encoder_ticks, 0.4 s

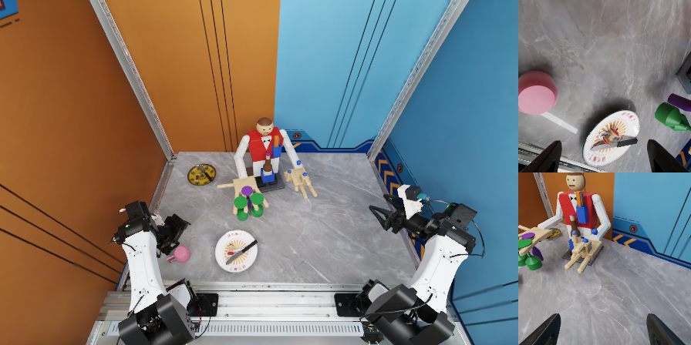R joints -47 57 55 -56 -73 -58, 249 -335 286, 80 55 -25, 56 -83 0, 74. L joints 31 58 50 -67 27 -26, 202 339 154, 42 -26 -87, 69 -53 50, 75. Camera -123 55 885, 64 1 -77, 0 -100 -1
1514,2701,2670,1416,1213,1386,74,2402,2707,2615,1286,2352,1754,75

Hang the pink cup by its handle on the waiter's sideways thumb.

1514,2701,2670,1416,1213,1386,75,2460,2719,2577,1266,2311,1575,76
